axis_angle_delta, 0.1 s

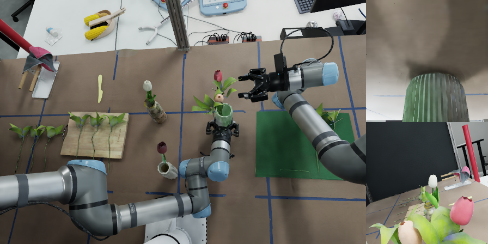R 595 -271 267, 1 97 -24, 96 -7 -28, 85. L 539 -216 65, 86 -9 -50, 10 100 -1, 72. Camera 166 -193 1093, 33 15 -93, 3 -99 -15

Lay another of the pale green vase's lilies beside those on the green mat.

right position: 0.1 3.8 -0.7; rotation: 0.97 -0.10 -0.21 1.8; gripper: 8.5
left position: 0.0 0.0 0.0; gripper: 3.1
